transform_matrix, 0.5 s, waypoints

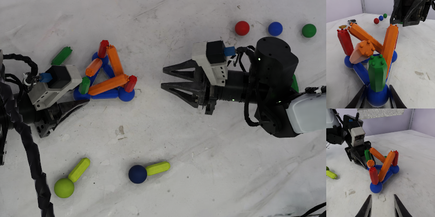R 309 -32 79, 23 94 -25, 97 -25 -6, 31. L 300 125 25, 35 -91 -24, -93 -36 0, 33. Camera 3 201 728, 34 -30 -89, -11 -95 27
right matrix: 0.116 0.967 0.227 0.309 0.227 -0.248 0.942 -0.032 0.967 -0.058 -0.248 0.079; gripper: 0.031
left matrix: 0.092 -0.934 0.346 0.300 -0.225 -0.358 -0.906 0.125 0.970 0.005 -0.243 0.025; gripper: 0.033

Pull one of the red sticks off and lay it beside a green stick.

right matrix: 0.053 0.981 0.186 0.298 0.157 -0.192 0.969 -0.009 0.986 -0.022 -0.164 0.074; gripper: 0.030
left matrix: 0.101 -0.926 0.363 0.302 -0.232 -0.377 -0.897 0.126 0.967 0.006 -0.253 0.024; gripper: 0.000
